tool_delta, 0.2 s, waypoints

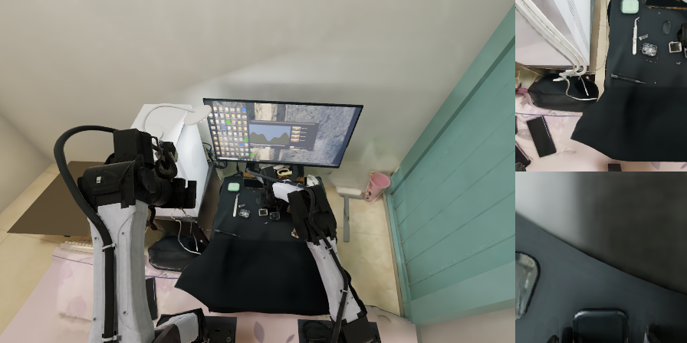R 52 910 552, -4 95 31, 99 0 12, 48. L -212 487 320, 2 87 49, 100 0 -3, 92. Camera 930, -1 78 63, 100 1 0

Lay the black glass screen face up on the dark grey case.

R493502506499498500501 L500500500
